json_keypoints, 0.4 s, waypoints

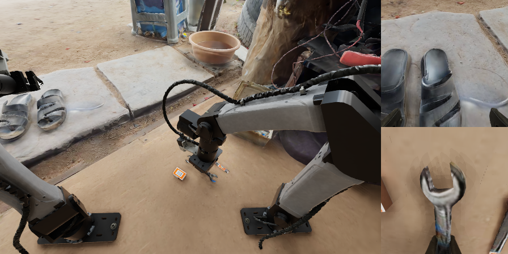R 163 -73 21, -4 2 -100, 74 -67 -4, 12. L 423 565 173, 78 20 -59, 30 -95 7, 93. Camera -93 8 541, 65 -7 -75, -4 -100 5
{"right": {"points": [168.2, -75.6, 140.9, 151.0, -62.4, 21.7, 175.0, -84.3, 20.3]}, "left": {"points": [329.3, 540.8, 243.8, 440.1, 511.1, 177.3, 406.2, 618.7, 168.8]}}

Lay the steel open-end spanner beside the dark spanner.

{"right": {"points": [167.6, -77.5, 134.5, 144.7, -62.4, 15.5, 178.6, -93.4, 13.9]}, "left": {"points": [329.6, 540.8, 243.7, 440.4, 511.0, 177.1, 406.5, 618.7, 168.7]}}
